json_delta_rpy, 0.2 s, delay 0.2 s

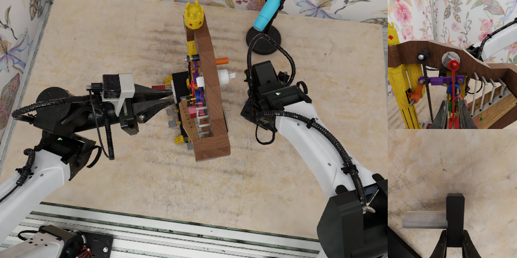R 409 -149 41, 23 -7 -97, -36 -93 -2, 18. L 338 79 286, 33 -94 6, -94 -33 0, 14. Camera 159 1 764, 25 4 -97, 13 -99 -1

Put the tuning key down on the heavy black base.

{"right": {"position": {"x": 0.2, "y": 0.5, "z": -1.1}, "grip": 0.04}}
